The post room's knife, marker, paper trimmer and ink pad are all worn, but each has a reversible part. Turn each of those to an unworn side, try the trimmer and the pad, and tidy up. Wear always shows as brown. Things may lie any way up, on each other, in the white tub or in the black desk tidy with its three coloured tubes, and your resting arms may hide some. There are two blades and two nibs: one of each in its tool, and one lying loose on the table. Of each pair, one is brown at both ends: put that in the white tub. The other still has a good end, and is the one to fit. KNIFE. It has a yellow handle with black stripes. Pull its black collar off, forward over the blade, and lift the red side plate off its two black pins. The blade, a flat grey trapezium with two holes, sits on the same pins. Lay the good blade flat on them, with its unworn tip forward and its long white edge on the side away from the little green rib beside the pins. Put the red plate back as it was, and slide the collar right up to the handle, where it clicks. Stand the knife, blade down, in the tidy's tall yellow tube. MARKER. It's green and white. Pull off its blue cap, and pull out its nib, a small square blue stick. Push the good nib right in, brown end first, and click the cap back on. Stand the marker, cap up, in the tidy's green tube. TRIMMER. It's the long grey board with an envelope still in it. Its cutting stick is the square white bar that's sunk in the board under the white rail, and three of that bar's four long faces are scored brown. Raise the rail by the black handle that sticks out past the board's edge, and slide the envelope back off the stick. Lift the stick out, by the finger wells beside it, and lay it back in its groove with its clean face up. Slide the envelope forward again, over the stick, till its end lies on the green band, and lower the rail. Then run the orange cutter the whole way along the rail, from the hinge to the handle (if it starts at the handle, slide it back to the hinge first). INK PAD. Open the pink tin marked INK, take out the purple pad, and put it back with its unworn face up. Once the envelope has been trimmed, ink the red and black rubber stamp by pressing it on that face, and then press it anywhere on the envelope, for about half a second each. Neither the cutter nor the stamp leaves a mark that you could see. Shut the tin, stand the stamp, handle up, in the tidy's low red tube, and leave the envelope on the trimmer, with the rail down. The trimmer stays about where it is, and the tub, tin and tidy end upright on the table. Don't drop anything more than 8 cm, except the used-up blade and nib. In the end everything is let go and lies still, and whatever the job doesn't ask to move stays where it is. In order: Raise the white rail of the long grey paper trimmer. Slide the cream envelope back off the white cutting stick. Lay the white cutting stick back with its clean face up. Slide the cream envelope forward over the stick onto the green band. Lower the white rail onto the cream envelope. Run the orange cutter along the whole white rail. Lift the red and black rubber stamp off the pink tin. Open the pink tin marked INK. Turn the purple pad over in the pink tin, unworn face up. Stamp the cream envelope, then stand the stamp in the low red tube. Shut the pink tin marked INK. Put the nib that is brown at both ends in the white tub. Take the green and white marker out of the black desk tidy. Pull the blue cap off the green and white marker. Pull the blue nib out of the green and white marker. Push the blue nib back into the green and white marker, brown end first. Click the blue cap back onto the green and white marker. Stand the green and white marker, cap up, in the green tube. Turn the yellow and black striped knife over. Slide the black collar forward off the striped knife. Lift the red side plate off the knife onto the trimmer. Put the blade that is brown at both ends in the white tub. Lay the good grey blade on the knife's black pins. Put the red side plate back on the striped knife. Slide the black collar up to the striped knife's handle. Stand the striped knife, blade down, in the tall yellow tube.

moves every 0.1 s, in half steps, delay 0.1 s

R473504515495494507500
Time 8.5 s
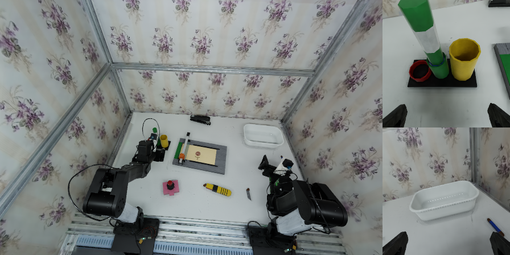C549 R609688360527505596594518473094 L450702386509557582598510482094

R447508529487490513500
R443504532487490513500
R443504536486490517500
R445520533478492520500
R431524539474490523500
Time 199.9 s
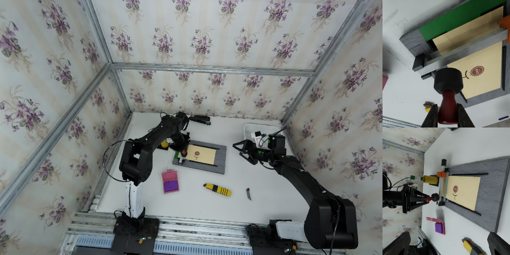C549 R560676365430550551559581501088 L491695374525597498560486579023

R574520437501486444500 L426476485536550515490
R574520437500486442500 L426478487536550515490
R575516439500486442500 L426480487536550515490
R577514440500486442500 L428480487536550517490
R579514440501486444500 L429480489536550517490
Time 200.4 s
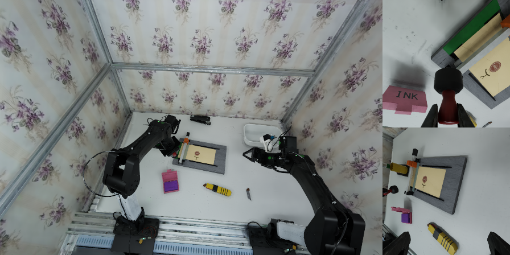C549 R575679357448570549582557506088 L477692368519598509580480556023

R579512442503486443500 L431480489536550517490
R579510444503486443500 L429480489536552517490
R579508444503486443500 L429480489536552519490
R579512444501488444500 L431480489536552519490
R577514442499488446500 L433480488536552519490
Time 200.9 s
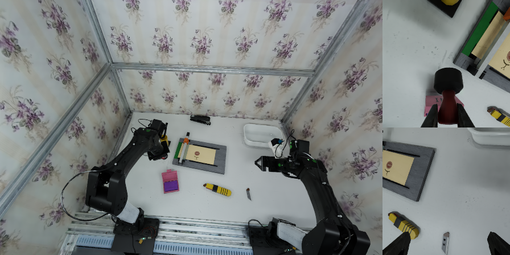C549 R591680349472581551596526512088 L463689363515597521594479529023

R575520441497488446500 L433482488536552519490
R550520453494490462500 L433482490536552519490
R525516467492492479500 L435482490536554519490
R504512480493494491500 L439480490536556519490
R498510482494496497500 L443480487536556519490
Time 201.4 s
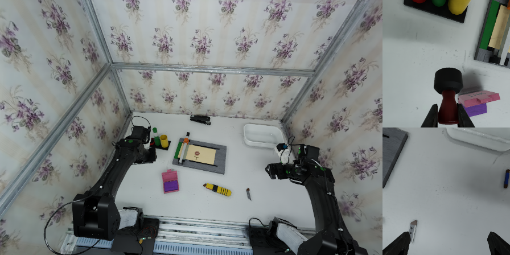C549 R602681343491585552599500517088 L448685358512593534599487501023

R496510482494498499500 L445480487536558517490
R494510482494498501500 L447480489534558517490
R495508484 L469456507523538508490
R497504490 L492434521512520501490
R497502494 L508440525508510497490
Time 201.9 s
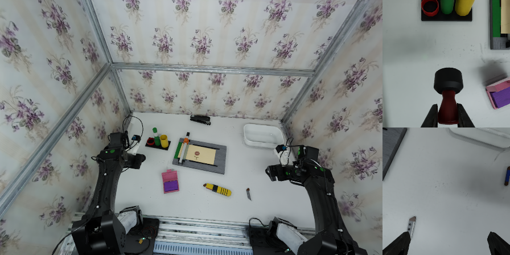C549 R602683341491586550598499518088 L436681354512589544598497479023

L509448531503494490490
L509466527493480485490
L506476538486468479490
L502478544488458479490
L498486544486454479490
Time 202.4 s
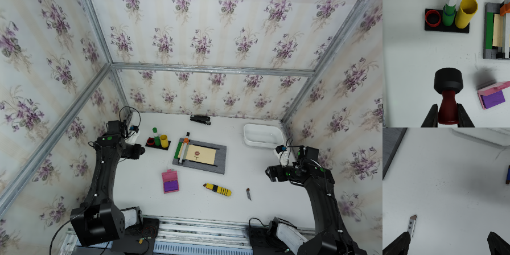C549 R602683341491587549598499519088 L436673360514590541599491487023

L496492543486450479490
L494498545486450479490
L494502545484448479490
L496506545484448481490
L496508547484448481490
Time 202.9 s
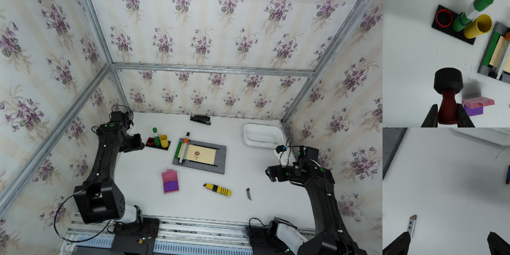C549 R602683341491587549598499518088 L435673368515593534596479518023

L496512545484448481490
L494512545486448481490
L494514547484448481490
L494516545484448479490
L496518547484448479490
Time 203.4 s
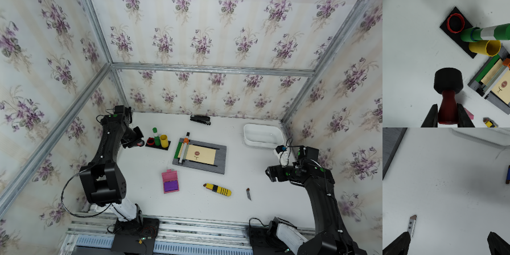C549 R602683341491587549598499518088 L434676376515595526583473549023

L498520544484450477490
L500522544484450477490
L500522544484448477490
L498524542484448477490
L498526542482448478490
